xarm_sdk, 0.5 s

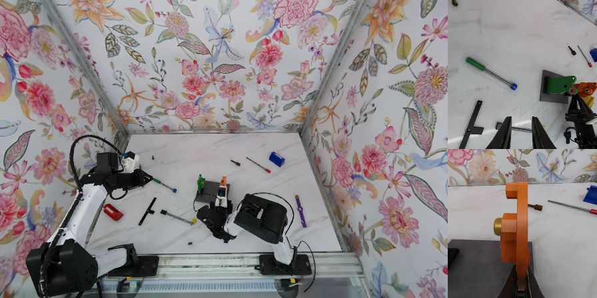R 292 -63 55, 95 -16 -26, -16 -99 1, 8. L 300 264 191, 50 -44 -75, -1 -87 50, 23. Camera -120 -61 901, 64 0 -77, -1 -100 0
right.set_servo_cartesian([291.9, -63.5, 55.4, 177.4, -74.8, -6.6])
right.set_gripper_position(73)
left.set_servo_cartesian([300.1, 263.5, 190.7, 146.4, -25.8, 15.7])
left.set_gripper_position(214)

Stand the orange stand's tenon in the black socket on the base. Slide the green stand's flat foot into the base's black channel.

right.set_servo_cartesian([291.7, -63.3, 46.4, 180.3, -76.5, -10.2])
right.set_gripper_position(0)
left.set_servo_cartesian([300.0, 263.5, 190.6, 146.3, -25.8, 15.7])
left.set_gripper_position(221)
